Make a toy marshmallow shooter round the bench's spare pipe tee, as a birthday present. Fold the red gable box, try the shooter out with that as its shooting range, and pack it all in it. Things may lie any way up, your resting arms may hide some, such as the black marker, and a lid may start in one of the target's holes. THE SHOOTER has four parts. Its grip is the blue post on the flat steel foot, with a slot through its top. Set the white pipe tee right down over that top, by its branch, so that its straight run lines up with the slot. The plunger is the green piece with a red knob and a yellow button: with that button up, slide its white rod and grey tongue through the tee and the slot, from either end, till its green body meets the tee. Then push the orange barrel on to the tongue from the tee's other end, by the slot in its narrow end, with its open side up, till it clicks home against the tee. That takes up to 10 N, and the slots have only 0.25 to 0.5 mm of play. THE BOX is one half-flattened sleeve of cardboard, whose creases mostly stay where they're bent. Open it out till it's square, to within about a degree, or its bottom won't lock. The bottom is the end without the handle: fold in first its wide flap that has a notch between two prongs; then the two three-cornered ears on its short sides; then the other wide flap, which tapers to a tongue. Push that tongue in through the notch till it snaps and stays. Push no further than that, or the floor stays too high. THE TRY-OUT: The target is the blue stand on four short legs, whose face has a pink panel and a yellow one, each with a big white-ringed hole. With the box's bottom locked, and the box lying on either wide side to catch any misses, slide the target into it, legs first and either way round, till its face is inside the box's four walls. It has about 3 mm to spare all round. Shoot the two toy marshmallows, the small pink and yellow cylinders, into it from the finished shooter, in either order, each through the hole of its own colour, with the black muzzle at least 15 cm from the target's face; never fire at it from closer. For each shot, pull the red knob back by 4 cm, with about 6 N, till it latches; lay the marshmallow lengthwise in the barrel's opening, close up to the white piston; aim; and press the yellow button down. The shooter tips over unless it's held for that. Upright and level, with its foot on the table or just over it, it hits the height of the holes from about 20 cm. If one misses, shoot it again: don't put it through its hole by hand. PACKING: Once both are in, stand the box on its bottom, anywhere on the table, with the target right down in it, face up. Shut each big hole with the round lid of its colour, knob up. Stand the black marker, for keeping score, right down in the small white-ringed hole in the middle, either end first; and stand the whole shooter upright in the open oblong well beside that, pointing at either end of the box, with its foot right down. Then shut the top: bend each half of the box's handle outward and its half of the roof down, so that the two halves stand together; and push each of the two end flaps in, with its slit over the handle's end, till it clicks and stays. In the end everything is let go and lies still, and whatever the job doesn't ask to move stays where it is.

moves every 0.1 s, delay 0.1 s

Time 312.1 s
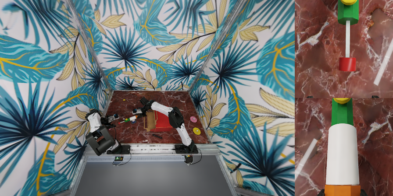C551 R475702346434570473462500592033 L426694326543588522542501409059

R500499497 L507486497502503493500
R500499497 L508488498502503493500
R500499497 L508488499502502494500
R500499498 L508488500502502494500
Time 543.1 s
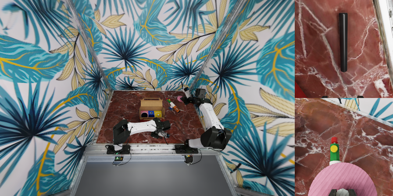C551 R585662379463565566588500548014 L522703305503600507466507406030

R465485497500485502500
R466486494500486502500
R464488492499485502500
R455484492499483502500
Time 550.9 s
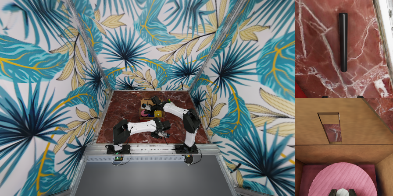C551 R495692353426567498500503600014 L522703305503600507466507406030

R500507493496498501500
R500507493496498501500
R500507493497498501500
R500506493497499501500
R500504495
R499501497
R499500497
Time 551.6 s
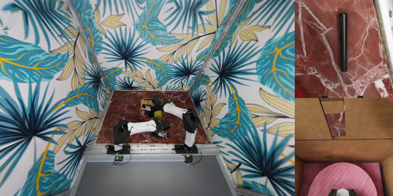C551 R495694352426567497500505600014 L522703305503600507466507406030

R499500497
R499500496
R500500496
R500500496
R500500496
R499500496
R499500496
R500500497
R500500497
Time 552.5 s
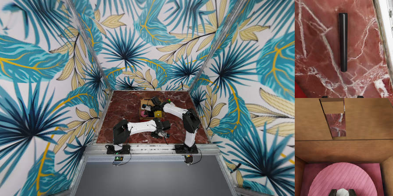C551 R495694352426567497500505600014 L522703305503600507466507406030

R500500497
R500503498
R499505498
R499507498
R499509499
R500510499
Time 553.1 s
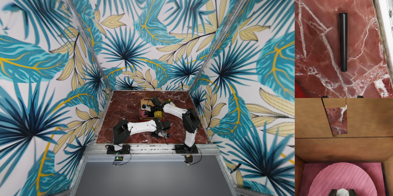C551 R495695352425567497500505600014 L522703305503600507466507406030

R500509499
R500506499
R499503499
hold
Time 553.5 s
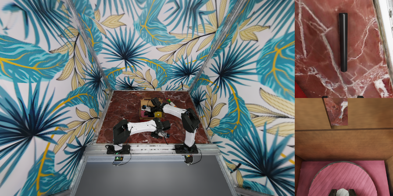C551 R495698352426567496500505600014 L522703305503600507466507406030

hold
R500501498
R500502498
R500501498
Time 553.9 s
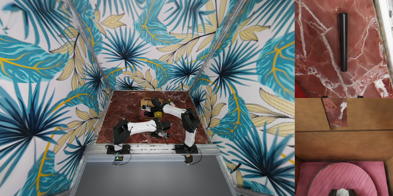C551 R495698352425566496500505600014 L522703305503600507466507406030

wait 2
R500503499
R500505499
R500507499
R500508499
R500506500
R500503500
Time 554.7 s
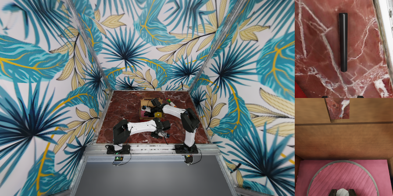C551 R495699351425566496499506600014 L522703305503600507466507406030

R500502500
hold
R500502500
R500502500
R500502500
R500502500
R500502500
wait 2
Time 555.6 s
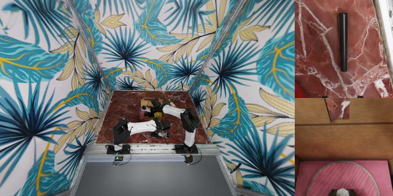C551 R495700351425566496499505600013 L522703305503600507466507406030

hold
hold
R501502500500500500514
R501502500500500500510
R501501500500500500505
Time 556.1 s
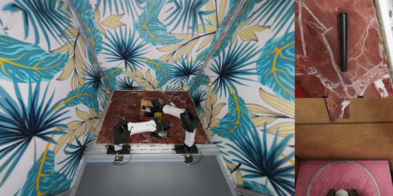C551 R495700351425566496499506600021 L522703305503600507466507406030

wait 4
R501496500
R501493500
R501494500
R501494500
R501482500
R502470500
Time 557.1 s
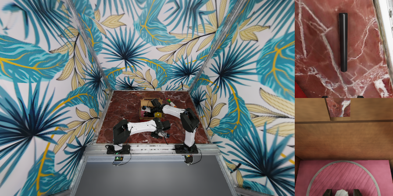C551 R495700351425566496499506600023 L522703305503600507466507406030

R503458500
R503448502
R504441502503500502500
R506438501503500503500
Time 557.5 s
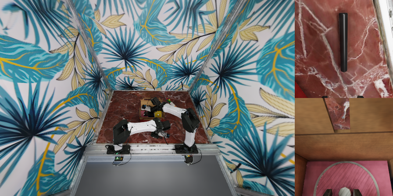C551 R495695351426567494499509600023 L522703305503600507466507406030

R507439501503500502500
R509441500502500502500
R508442499
R509443497
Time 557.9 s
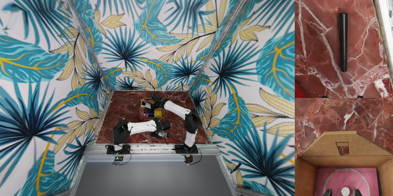C551 R495682352426567494499508600023 L522703305503600507466507406030

R508442496503499502500
R508441496503499502500
R507453496503499502500
R507467495502499502500
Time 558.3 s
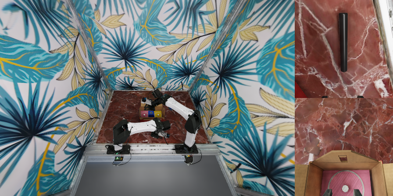C551 R496670353426567495500508600023 L522703305503600507466507406030

R507481494
R506483496
R505481498503499502500
R504480499504499503500
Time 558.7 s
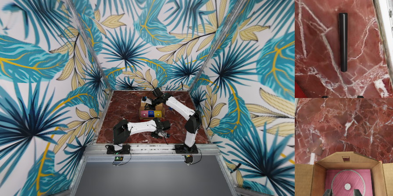C551 R496668352427568494500509600023 L522703305503600507466507406030

R504480499504499503500
R503479500504499503500
R503479500504499503500
R503479500505499503500
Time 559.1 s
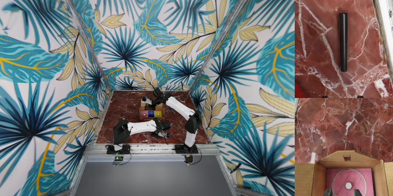C551 R497668351427568493500510599023 L522703305503600507466507406030

R503479500505499504500
R503479500505499504500
R503479500505499504500
R500500500500500500500
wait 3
R501494500501500501500
R502484501504499503500
R503479501505499504500
R503479501505499504500
R502480500505499504500
R502480500505499504500
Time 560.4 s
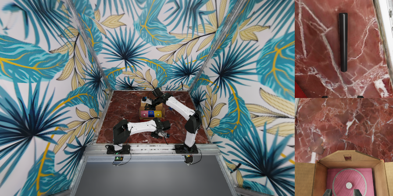C551 R497668351427568493500510600023 L522703305503600507466507406030

R502480500504499503500
R502481500504499503500
R502481500504499503500
R502482500504499503500
R502482500504500503500
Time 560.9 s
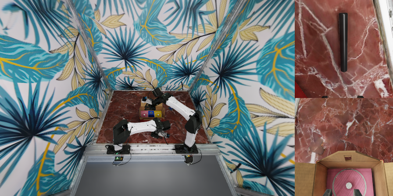C551 R497668351427568493499509600023 L522703305503600507466507406030

R502482500504500503500
R502482501504500503500
R502482501504500503500
R503482501504500503500
R502482501504500503500
R502482501504500503500
R502482501504500503500
R503482501504500503500 L499513501
R503482501504500503500 L497526503
R502483500504500503500 L496535503
R501485500503499503500 L499535505
R501487501503499502500 L504530506
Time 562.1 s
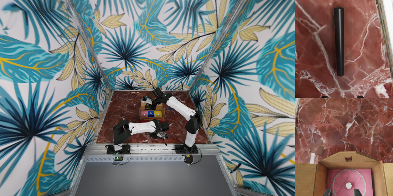C551 R497666351426567494499509600023 L520709305502600506467506406030

R501487501503499502500 L505527505
R501488500503499502500 L505523504
R501490500 L503520503
R501490500 L502518503
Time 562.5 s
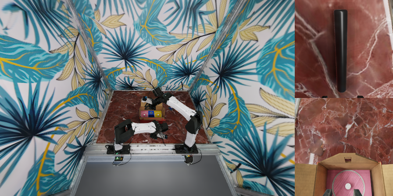C551 R497665351426567494499508600023 L521716306503600507467507406030

R501491500 L500516503
R501491500 L500516502
R501491500 L499516502
R501491500 L499517501
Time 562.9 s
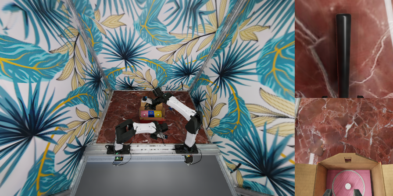C551 R497665351426567494499507600023 L522718306504600507467508406030

R501491500 L498515501
R501491500 L498512501
R501491500 L498510501
R501493499 L497509501
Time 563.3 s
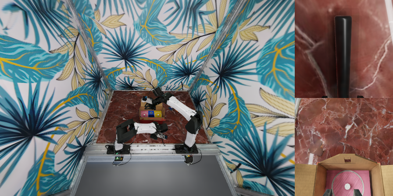C551 R497664351426567494498506600023 L522720307504600507467508406030

R501496499 L496509501
L496509501
L496508500
L496508500
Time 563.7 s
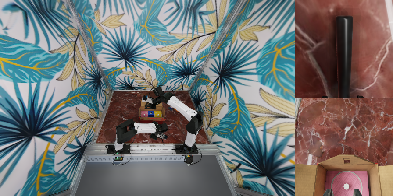C551 R497663351425566495498505600023 L522721307504600507467508406030

L496508500
L496508500
L497508500
L497507500
L497506500
L498505500
L498505500
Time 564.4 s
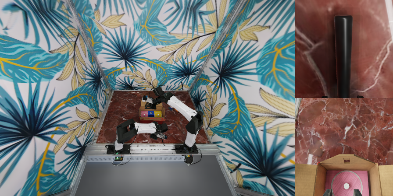C551 R497663351425566495498506600023 L522721307504600507467508406030

L498505500
L498505500
L498505500
L498505500
L498503500
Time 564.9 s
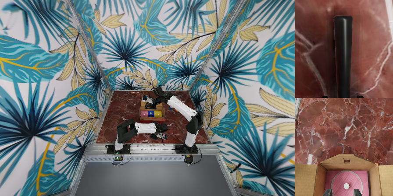C551 R497663351425566495498505600023 L522722307504600507467508406030

hold
hold
L500500500500500500470
L500500500500500500470
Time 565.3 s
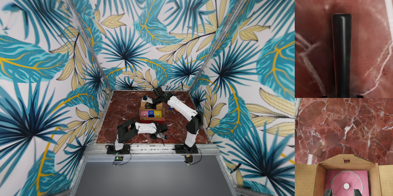C551 R497663351425566495498505600023 L522723307503600507466507406021

L500500500500500500489
L500500500500500500490
L500500500500500500490
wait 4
R506497500497504502500 L499490499
R513492500495508504500 L499479497
R516489499493510506500 L500465495501500499490
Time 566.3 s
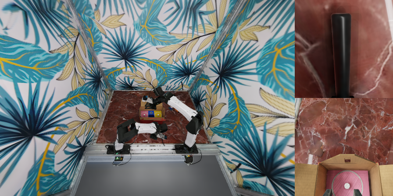C551 R498663351425566495499507600023 L522723307503600507466507406012

R516486502493511508500 L501451493503500497490
R509489502494508507500 L504450495504500494490
R507492502494508506500 L505446493505500493490
R506494502493508506500 L503447493505499493490
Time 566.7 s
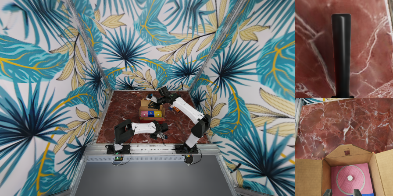C551 R505658351421561500509512599023 L521714306504600508465509407012

R507495502494508505500 L502450493505499494490
R509492502494508506500 L500446494506499492490
R510490503494509506500 L497444494506498492490
R509492503494508506500 L496447494506498492490
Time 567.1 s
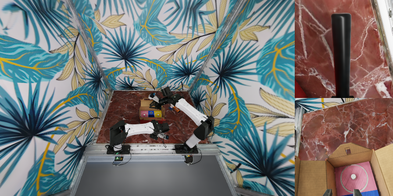C551 R508656350418557502515519597023 L521702304508599512464514408012

R508492503494508506500 L495445495506498491490
R509493503494508506500 L493445496505498491490
R508494503494508506500 L492446497505497491490
R508492503494508506506 L490444498505497489490
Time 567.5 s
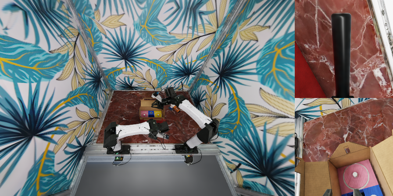C551 R512653350416553506522525594023 L520689303514598517465521409012

R508492504494508506506 L487443499505497489490
R509492504494508506500 L485442500505496488490
R506496504495506504500 L489454500504497490490
R505496503496506504500 L488456504504496490490
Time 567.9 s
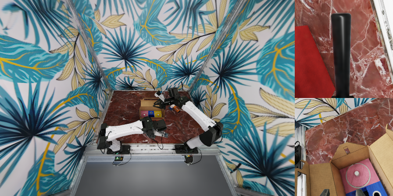C551 R516650350414549510528531591028 L517675303522595521468528409012

R506495504495507504500 L486456508504495489490
R509495503495508505500 L485449511505494487490
R506495504496506504500 L487455510505495488490
R507495505496506504505 L489456515505495487490
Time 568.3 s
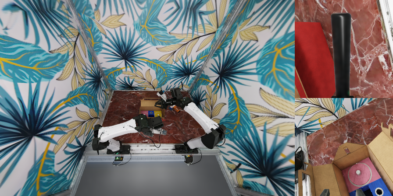C551 R519648350413547513532536588028 L513665305528593525473532409012

R507495505495507505505 L489460522505494488490
R509495504495508505500 L490457529505493487490
R506496503496506504500 L493463520505496488490
R506494505496506504500 L496466522505497488490
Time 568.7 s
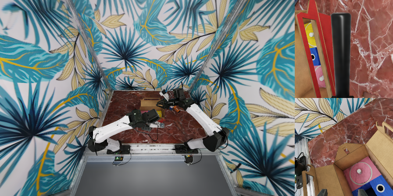C551 R523646349412544517536541584033 L510656313532589531484538409012

R507495506496507505500 L498469526505497488490
R509495505495508505500 L500467536506496486490
R511493505494509506500 L503468541508496485490
R511490505494509506500 L505471541508497486490
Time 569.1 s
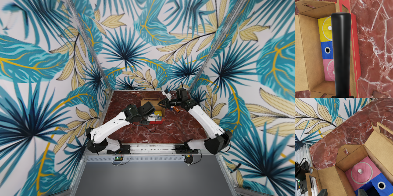C551 R526644349411541520540546579033 L506651323535586537493542409012

R512491505494509506500 L507473542508497486490
R513492505493510506500 L508474543509497486490
R515492505492511507500 L508475544510497486490
R513493506493510506500 L508476537510498487490
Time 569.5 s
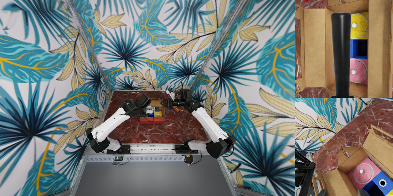C551 R531640349411538526544553573033 L504649337537582544503546411012

R514491506493510507500 L509479538510497486490
R514491506493510507500 L510482536510497486490
R514492506492510507500 L510486536509497486490
R508495506495507505500 L510489524507499489490
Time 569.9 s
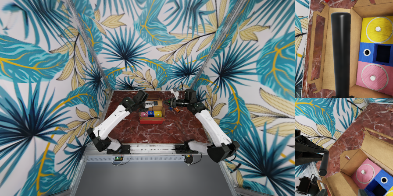C551 R536636349412534533548560564033 L503647349541576551513551415012

R502499506497504503500 L513492518507500489490
R499503507498502502500 L515494514506500489490
R499504508 L514495514506499489490
R499503507 L512491513506498489490
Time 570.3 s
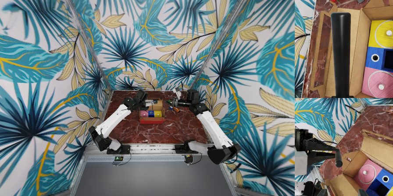C551 R538635349412533535548564560033 L505650354542573553516552416012

R499503508 L512488512506498489490
R498503508 L511488511505498489490
R498503508 L510488510505498489490
R499503508 L510490510504497490490
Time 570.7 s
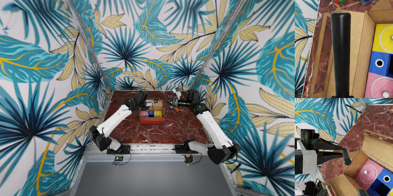C551 R538635349412532535548564560033 L506652356544571555519553417012

R499503508 L510490509504497490490
R499503508 L509487508504498491490
R499503508 L508487506504499492490
R499503508 L507486505503499493490
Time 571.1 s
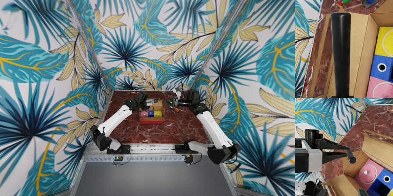C551 R538635349412532535548564560033 L507654358545569557522553418012

R499503508 L506487504503499493490
R499503508 L506487503503499493490
R499503508 L505487503503499493490
R499503508 L505487503503499493490
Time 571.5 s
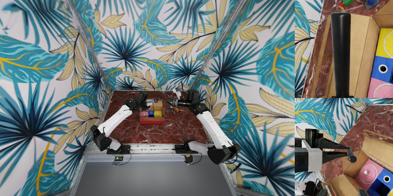C551 R538635349412532535548564560033 L507653358545568557522554419012

R499503508 L505487503503499494490
R499503508 L505486503503499494490
R499503508 L505486503503499494490
R499504507 L505486503503499494490
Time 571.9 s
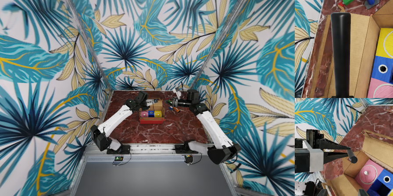C551 R538634349412532535547564560033 L507654358545568557522553418012

R499505507 L505486503503499493490
R499505505 L505486503503499493490
R500503504 L505487502503500494490
R500503504 L504488501502500495490
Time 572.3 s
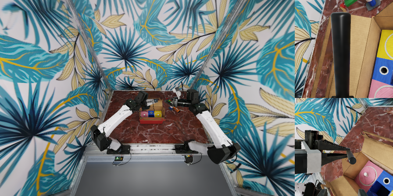C551 R538635350412531536547564560033 L508653359546567558523554419012

R501504504 L503489501502500495490
R500503504 L503489501502500495490
R500504504 L503489501502500495490
R500504503 L503489501502500495490
R501504504 L504489501502500496490
R501504504 L503490500502500496490
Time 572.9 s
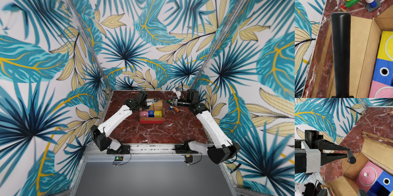C551 R538635350412531536547564560033 L508653359547567558524554419012

R500503503 L502490500502500497490
R500503503 L503490500502500497490
R500503503 L503490500502500497490
R500503503 L502490500502500497490
R500503503 L503490500502500497490
R501503503 L503490500502500497490
R501503504 L502490500502500497490
R500503503 L502490500502500497490
R500503503 L503490500502500497490
R500503503 L502490500502500497490
R501503504 L502490500502500497490
R500504503 L503491500502500497490
R500503503 L503491500502500497490
R500503503 L502491500502500497490
R501503504 L502491500502500497490
R501503504 L502491500502500497490
R501503503 L503491500502500497490
R500503503 L503491500502500497490
R500503503 L502491500502500497490
R500503503 L502491500501500497490
R500503503 L502492500501500497490
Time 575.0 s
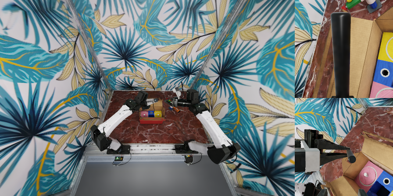C551 R538635350412531536547564560033 L508652359547566558525554419012

R500503503 L502492499501500497490
R501503503 L502492500502500497490
R501503503 L502492500
R501503503 L501492500
R500503503 L501492499
R500503503 L501493499
R500503503 L501493499
R501502503 L501493499
R501502503 L501493499
R501502503 L501493499
R500502502 L501493499
R500502502 L501493499
R501502502 L501494499
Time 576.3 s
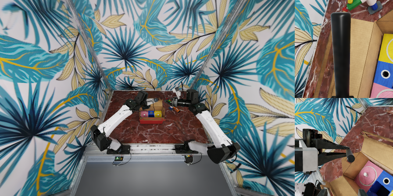C551 R538635350412531536547565560033 L508652360548565559525554420012

R501502502 L500494499
R501502502 L500495498
R501502502 L500495498
R501502502 L500495498
R501501502 L500495498
R500501502 L500495498
R500501502 L500495498
R501501502 L500495498
R501501502 L500496498
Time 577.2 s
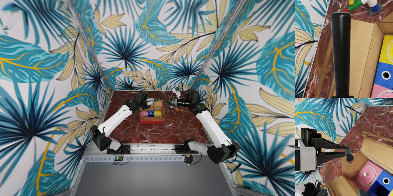C551 R538635350412532536547565560033 L509651360548565559526554420012

L500498499
hold
hold
hold
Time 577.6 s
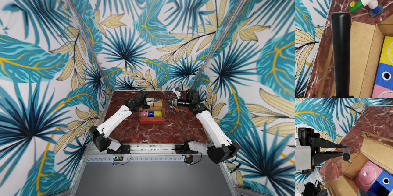C551 R538635350412532536547565560033 L508650359549564560526554420012

R493503505
R485506508
R479508511499499501500
R476509511
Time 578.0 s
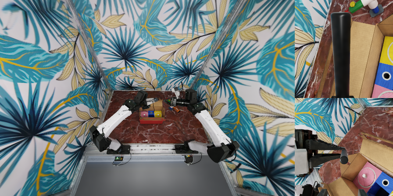C551 R535637352412532536548565559033 L508650359549564560526554420012

R477506512
R479504510
R484501508
R487500507
